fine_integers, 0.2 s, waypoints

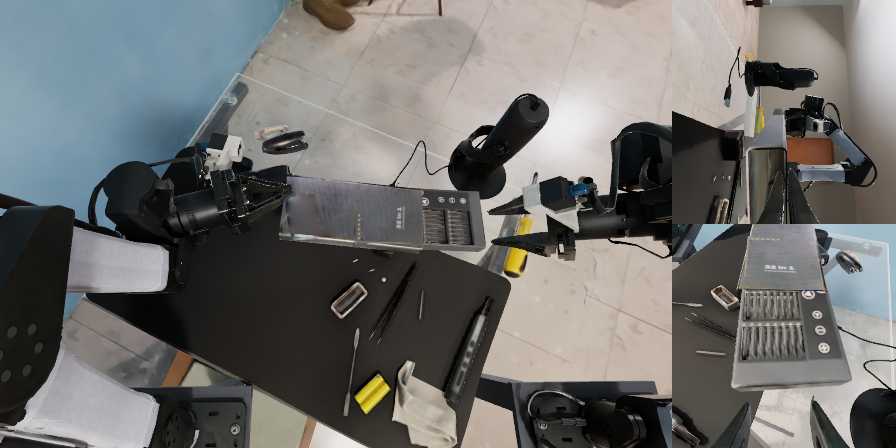R 277 -168 101, 9 84 -54, 100 -10 2, 41. L 326 153 119, 28 -96 -4, 1 -4 100, 2. Camera 118 85 587, 32 -2 -95, -1 -100 2
27710,-16815,10137,-17056,-15598,-9455,4056,32615,15272,11885,16033,2254,2194,181

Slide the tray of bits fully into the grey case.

27717,-15360,9578,-17165,-15563,-9268,4049,32615,15272,11861,16034,2260,2188,0
